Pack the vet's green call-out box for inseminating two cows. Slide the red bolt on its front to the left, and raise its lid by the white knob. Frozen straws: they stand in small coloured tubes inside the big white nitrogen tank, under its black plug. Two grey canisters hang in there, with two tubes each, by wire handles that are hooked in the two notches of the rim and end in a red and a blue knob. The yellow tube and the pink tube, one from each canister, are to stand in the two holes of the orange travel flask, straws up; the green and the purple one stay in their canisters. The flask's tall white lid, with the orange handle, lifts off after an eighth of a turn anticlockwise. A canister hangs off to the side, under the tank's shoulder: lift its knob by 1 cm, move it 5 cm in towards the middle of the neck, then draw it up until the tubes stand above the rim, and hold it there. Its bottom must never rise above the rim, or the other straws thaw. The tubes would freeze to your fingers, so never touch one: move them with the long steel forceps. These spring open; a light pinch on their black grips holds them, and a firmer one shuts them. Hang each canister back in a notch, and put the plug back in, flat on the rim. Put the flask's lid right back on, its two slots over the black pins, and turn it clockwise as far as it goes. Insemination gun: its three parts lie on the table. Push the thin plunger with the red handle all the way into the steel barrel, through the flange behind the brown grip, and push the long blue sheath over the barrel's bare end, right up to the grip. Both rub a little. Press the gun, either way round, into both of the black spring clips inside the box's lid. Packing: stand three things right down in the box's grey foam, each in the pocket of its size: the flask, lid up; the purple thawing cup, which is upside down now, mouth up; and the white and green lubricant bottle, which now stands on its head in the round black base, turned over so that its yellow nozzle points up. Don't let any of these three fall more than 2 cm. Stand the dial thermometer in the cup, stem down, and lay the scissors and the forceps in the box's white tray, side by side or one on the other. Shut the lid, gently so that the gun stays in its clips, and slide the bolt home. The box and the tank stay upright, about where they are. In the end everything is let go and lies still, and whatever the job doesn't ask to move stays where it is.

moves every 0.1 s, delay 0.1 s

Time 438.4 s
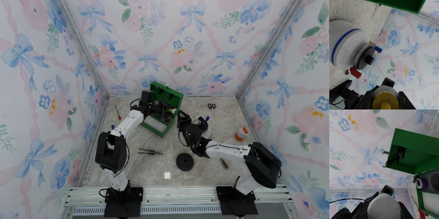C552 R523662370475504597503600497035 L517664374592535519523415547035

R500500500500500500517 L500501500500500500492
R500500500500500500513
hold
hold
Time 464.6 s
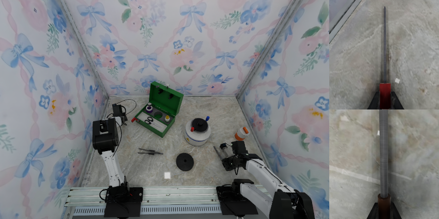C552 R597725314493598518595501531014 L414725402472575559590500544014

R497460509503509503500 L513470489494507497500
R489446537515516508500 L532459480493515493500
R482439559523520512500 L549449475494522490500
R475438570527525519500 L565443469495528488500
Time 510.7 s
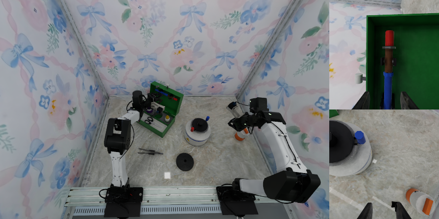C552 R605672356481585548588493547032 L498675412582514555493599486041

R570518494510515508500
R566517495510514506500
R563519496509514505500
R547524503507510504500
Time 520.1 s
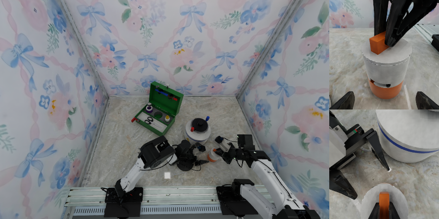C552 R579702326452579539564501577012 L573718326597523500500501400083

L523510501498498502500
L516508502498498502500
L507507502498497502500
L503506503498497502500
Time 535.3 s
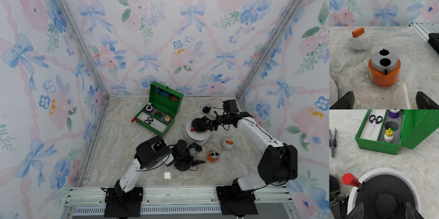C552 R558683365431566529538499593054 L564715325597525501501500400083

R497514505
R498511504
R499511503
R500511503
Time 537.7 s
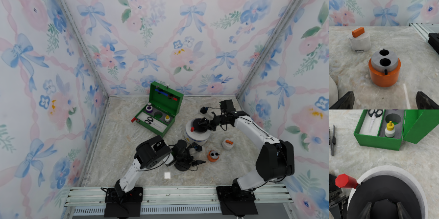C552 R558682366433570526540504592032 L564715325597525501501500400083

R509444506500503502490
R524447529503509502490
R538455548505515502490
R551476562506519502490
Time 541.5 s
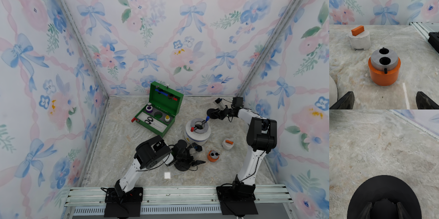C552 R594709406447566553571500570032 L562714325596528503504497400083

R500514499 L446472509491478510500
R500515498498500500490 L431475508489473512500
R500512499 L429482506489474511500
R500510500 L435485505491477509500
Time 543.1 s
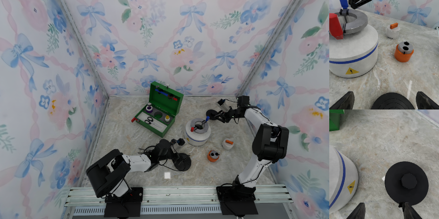C552 R590694385449577538563503577050 L533698328586538532539490408083

R465485406476481476500
R468485408478480473500
R468485416483480471500
R468484423488479470500
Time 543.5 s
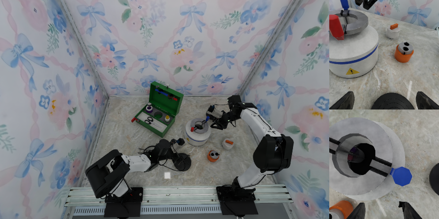C552 R575688362460591514545506589050 L533698328586538532539490408083

R472485438494481474500
R477486450498484479500
R492489467499492485500
R502491479500497489500
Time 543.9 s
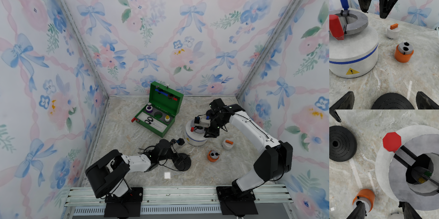C552 R561685346474597504523502597050 L533698328586538532539490408083

R510492487500501491500
R510492490501501493500
R509491490501501494500
R508491490501500495500
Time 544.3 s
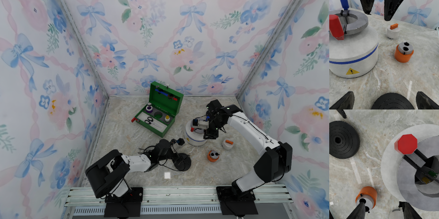C552 R562686346478597504524502597050 L533698328586538532539490408083

R508491490500500495500
R508492490500500495500
R507492492500500496500
R505495494
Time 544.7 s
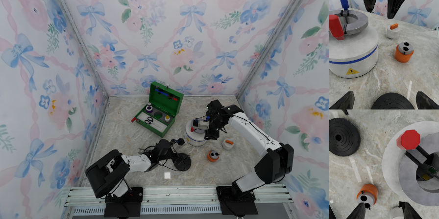C552 R563684344480598504524501597050 L533698328586538532539490408083

R503498497
hold
hold
hold
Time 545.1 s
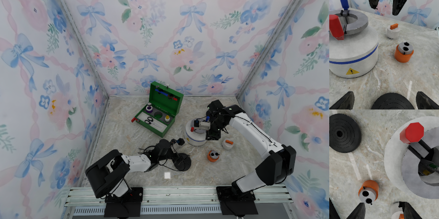C552 R564683343482598504524500597050 L533698328586538532539490408083

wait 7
R509501504499515499500
R519502507497530497500
R538504514496549496500
R554505520495561494500
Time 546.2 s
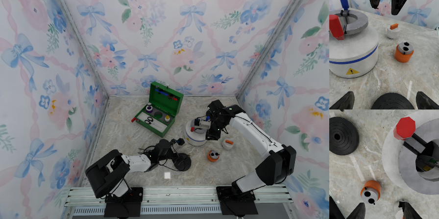C552 R569683345485599506550502587050 L533698328586538532539490408083

R559506522496562494500
R556507521496557494500
R540507515496540496500
R528507511497527497500
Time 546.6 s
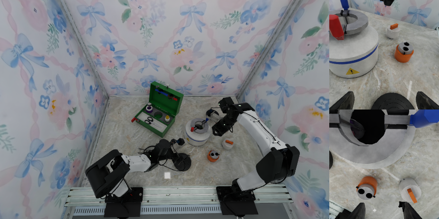C552 R583684351493599509585501553050 L533698328586538532539490408083

R516505505498514498500
R509504503498508498500
R507504503499505498500
R507504502498503498500
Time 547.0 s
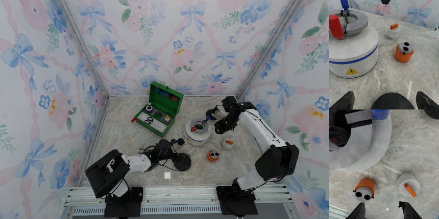C552 R585684352494599509590501543050 L533698328586538532539490408083

R507504502498502498500
R507504502498502498500
R506504501
R504502499
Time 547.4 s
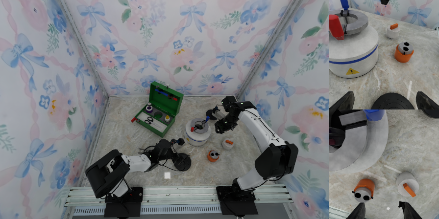C552 R587685353496600508591501542050 L533698328586538532539490408083

R502501499
hold
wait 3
R487498496501499502494 L484511496495497507500
R475496493501498504494 L467522493491495514500
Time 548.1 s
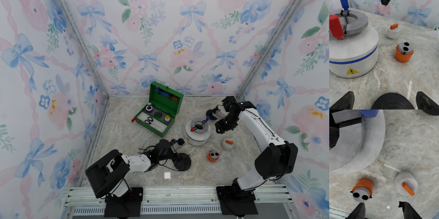C552 R587685353496600508591500541048 L532698327586539532539490408083

R449493487504490509500 L444513495490490516500
R427490482508482513500 L428502499492486516500
R411488480512476518500 L417494501492482516500
R405487483515474521500 L413495500491481518500
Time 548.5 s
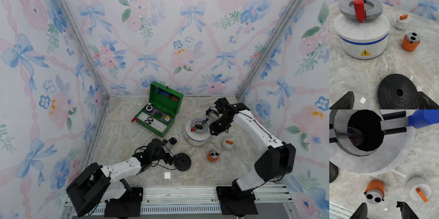C552 R570685347488599509584505555045 L514693328578547542552490415083

R403491490517474524500 L411503497487478520500
R402495494517474525500 L412505495485476520500
R401498496518474527500 L414498495484473518500
R400498498519474528500 L414493495485470517500
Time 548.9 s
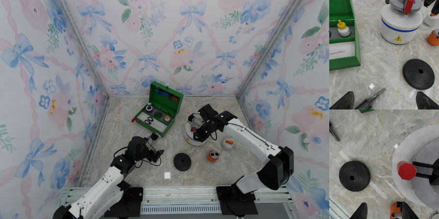C552 R539686342463592515561511579045 L483686330554559560578492437083

R399501499520475529500 L413490496484466515500
R398504500520475529500 L413489497484463513500
R400510498520475528500 L417487498485463511500
R402511497521475528500 L422484499487464509500
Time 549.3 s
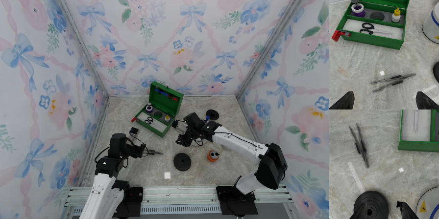C552 R515691339444581516541511590045 L458680332524569568595495470083

R410513493520477526500 L437486500489472506500
R417514490519478524500 L449488501491478505500
R431516490515482520500 L469492500493487503500
R442517490513485517500 L482494499496493503500
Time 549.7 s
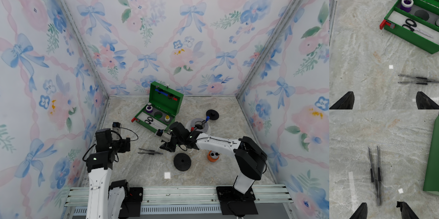C552 R492703336429569512522505597045 L441675333502575566600498499083

R457519492509490512500 L492496498498497502500
R468520493506492509500 L495497498
R477512495504494507500 L496497499
R483503496504495506500 L496496500
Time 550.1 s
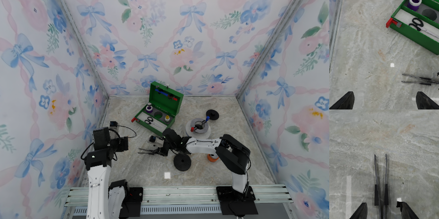C552 R484714335426566510516503599045 L440676333501576565600498500083

R486493496504495506500 L496496500
R486488496505495507500 L496496500
R487488495504495506500 L496496500
R487489495504495506500 L497498500
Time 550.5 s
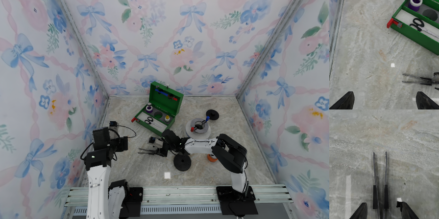C552 R484715335425566510516503599045 L439675333500576565600499501083

R487489494504495506500
R487489494504495506500
R489491495503496505500
R493494497502497504500
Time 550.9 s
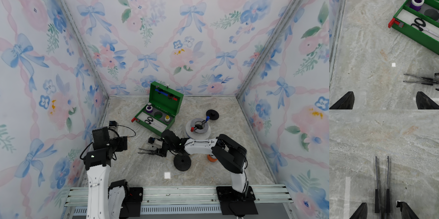C552 R481713334423563509513501599045 L439675332499576565600500501083

R497497500
hold
hold
R502502501
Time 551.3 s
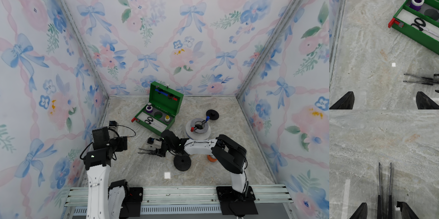C552 R480712334421561509511500599045 L439675333499576565600500501083

R502502501
R502502501
R501502500
R501502500
R501502500
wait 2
R498503501500501500500
R494505503501501501500
R490514504
R487519505501502501500
R485521504
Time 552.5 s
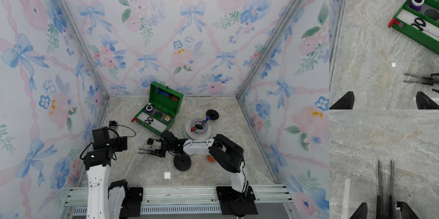C552 R479718334422562508511501599045 L439675333499576565600500501083

R485520503501502501500
R487513503
R489508503501502501500
R492500503501502502500
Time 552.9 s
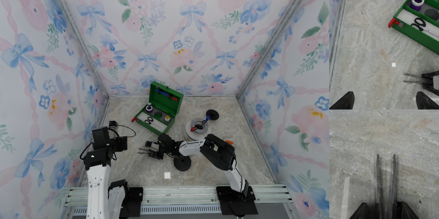C552 R476725334422563508511501599045 L439675333499576565600500501083

R495499502
R497499501
R498499501
R498499501
R498499501
R498499501
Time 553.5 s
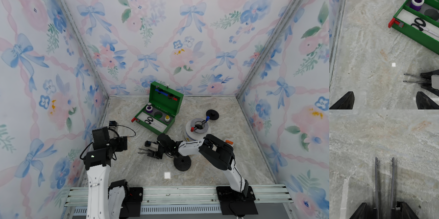C552 R475725334422562509512501599045 L439675333499576565600500501083

hold
hold
hold
hold
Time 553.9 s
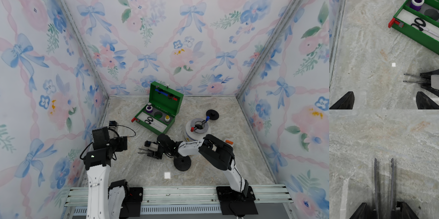C552 R475725335422562510513501599045 L439675333499576565600500501083

hold
hold
R500500500500500500478
R500500500500500500478
R500500500500500500488
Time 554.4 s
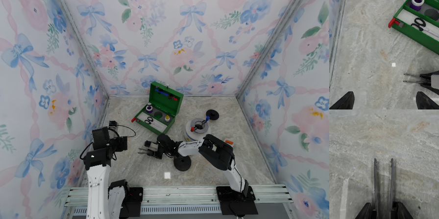C552 R475725335422562510513501599024 L439675333499576565600500501083

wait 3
R500501499
hold
R502499498499500498500
R504498497498500497500
R504486497498500497500
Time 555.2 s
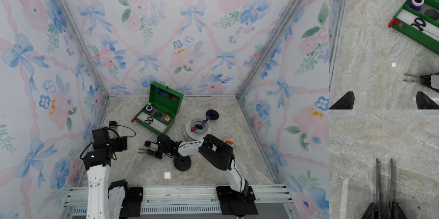C552 R475725335422562510513501599024 L439675333499576565600500501083

R504475497498500497500
R504466498499501499494 L500500501500499500500
R502457500501501502494 L500500501500498500500
R513451502502503503500 L518497507501505500460
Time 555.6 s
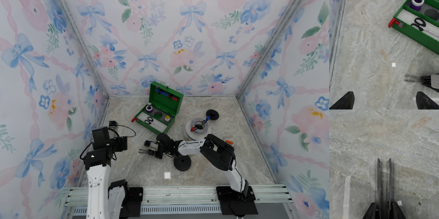C552 R476723334425565508513503599020 L439675333499576565600500502083

R526451504502506502500 L535495512503513501460
R550448504501509501500 L560492518504524501474
R569450503499512499500 L571490521504530500495
R581451507499515499500 L577487524505530499500
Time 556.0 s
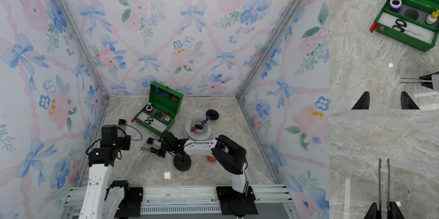C552 R486709333424564513519502598020 L456673336516575564597500476040

R582451508500516500500 L577485526505527498500
R582454505500516500500 L579483526506523497500
R583460502499516499500 L580481526506521496500
R585465499499517498500 L580480526507517495500
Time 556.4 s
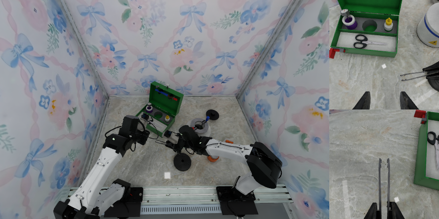C552 R510693337426562527535501594020 L482670344537574557585499447040

R586471497498517498500 L580480527507515495500
R587477493497517497500 L580484527507513495500
R588481491496517497500 L580486528506511495500
R587485487496516497500 L580489528507509494500
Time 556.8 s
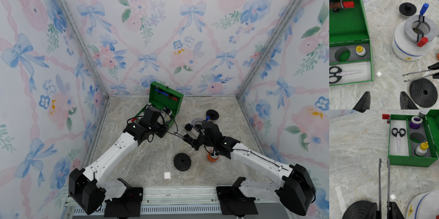C552 R536680340433560544554500584020 L509666352551569551573498431040

R586489484495515497500 L580491528507508494500
R583495481495514497500 L580497527507506493500
R580499478495513498500 L580501527507504493500
R577501476496513499500 L578508524507504494500
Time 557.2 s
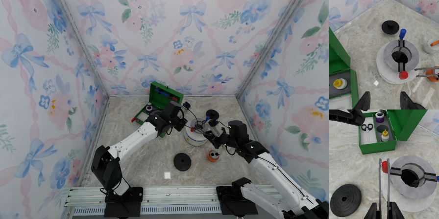C552 R566673341446561559574500568020 L536666360560563549565498424040

R573500475497513499500 L576513520507505495500
R568501477499515500500 L564517518506505496500
R565499481500517500500 L553519518505504496500
R551498484502515500500 L539521518503502498500
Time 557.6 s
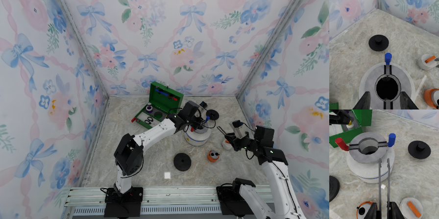C552 R598675338469563571592501540020 L559672367566559548560499420040

R538498487502512500500 L532522518
R517498490502504501500 L522518512
R504498493502500501500 L516515506
R497498494502497502500 L509509502
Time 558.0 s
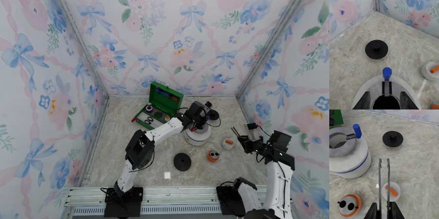C552 R607675336477563574595500530020 L564677371566558548559499420040

R494497495502497501500 L507505501
R494497495502497502500 L506504501
R493497495502497501500 L505506500
R493498495501497502500 L505507500
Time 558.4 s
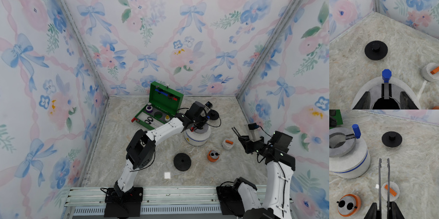C552 R607675336476563574595500531020 L565677371567557548559499419040

R494498495501497501500 L505507500
R495499496 L504506500
R496498497 L502505500
R497498498 L501502500
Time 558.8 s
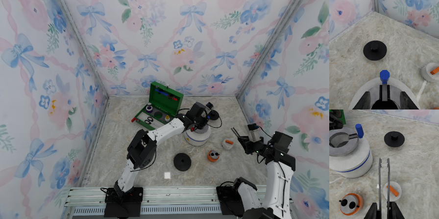C552 R605675335474562574594501533020 L566679371566557548559499419040

R499498499
hold
hold
hold
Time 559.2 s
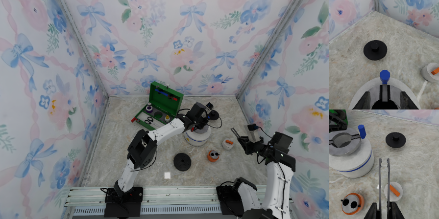C552 R605674335473562574594501533020 L566679371566557548559499419040

R500500500500501500504 L503503503
L506507505
L513515510
L517523512
L518525512
